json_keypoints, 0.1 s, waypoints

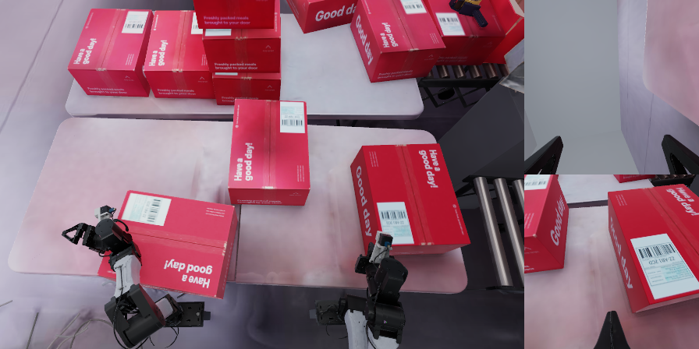R 182 -346 287, 82 -16 -55, -20 -98 -1, 0. L 237 614 213, 13 97 -19, -5 -18 -98, 94. Camera -17 0 1248, 42 -1 -91, -1 -100 1
{"right": {"points": [83.7, -326.4, 353.2, 183.9, -335.7, 287.1, 180.0, -355.3, 286.9]}, "left": {"points": [221.8, 496.9, 235.4, 234.5, 603.4, 156.9, 240.3, 624.1, 269.0]}}

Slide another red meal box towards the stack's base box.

{"right": {"points": [83.5, -326.5, 352.7, 183.8, -335.8, 286.9, 179.9, -355.4, 286.7]}, "left": {"points": [218.0, 469.4, 228.2, 235.6, 572.2, 145.7, 247.0, 595.9, 257.3]}}
